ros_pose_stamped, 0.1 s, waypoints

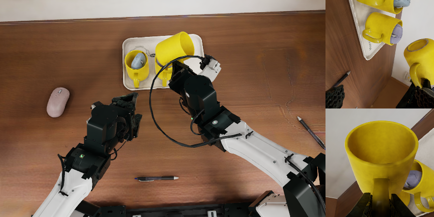R 405 -24 223, 91 26 -32, -9 -62 -78, 14. L 303 104 184, 75 -42 -51, 55 -4 83, 67. Camera 24 31 907, 35 -1 -94, -3 -100 -1
right_pose: {position: {x: 0.4047, y: -0.0241, z: 0.2231}, orientation: {x: -0.766, y: 0.270, z: -0.475, w: 0.339}}
right_gripper: {position: 0.0141}
left_pose: {position: {x: 0.3031, y: 0.1036, z: 0.1844}, orientation: {x: 0.692, y: 0.527, z: 0.198, w: 0.452}}
left_gripper: {position: 0.0674}

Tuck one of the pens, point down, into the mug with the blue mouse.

right_pose: {position: {x: 0.4159, y: -0.0549, z: 0.2426}, orientation: {x: -0.778, y: 0.233, z: -0.528, w: 0.248}}
right_gripper: {position: 0.0000}
left_pose: {position: {x: 0.2860, y: 0.1036, z: 0.1669}, orientation: {x: 0.727, y: 0.543, z: 0.117, w: 0.403}}
left_gripper: {position: 0.0682}
